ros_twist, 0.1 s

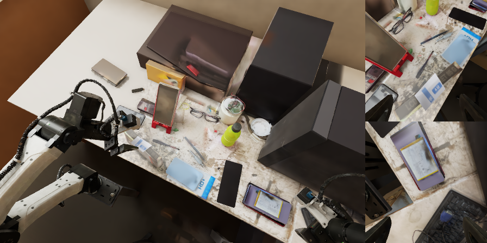R 197 -393 164, 8 15 -99, 87 -50 -1, 93. L 207 210 180, 40 -57 -72, -82 -57 0, 88. Camera 84 -32 794, 36 17 -92, 42 -91 0

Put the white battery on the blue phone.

finished: true
